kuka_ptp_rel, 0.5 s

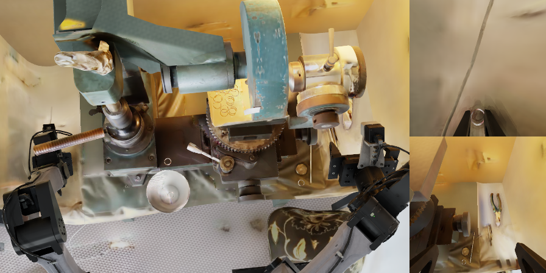R joints -53 68 75 -54 -40 -35, 269 -402 306, 83 -1 -56, -2 -100 -1, 92. L joints 11 119 54 -1 -13 11, 388 350 -59, 35 30 -89, 9 -95 -29, 17. Camera 35 -55 1367, 26 -3 -97, -10 -99 0

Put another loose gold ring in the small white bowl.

L: PTP_REL {A1 0.23, A2 0.93, A3 -1.27, A4 2.45, A5 0.34, A6 0.17}
L: GRIP(9.7)
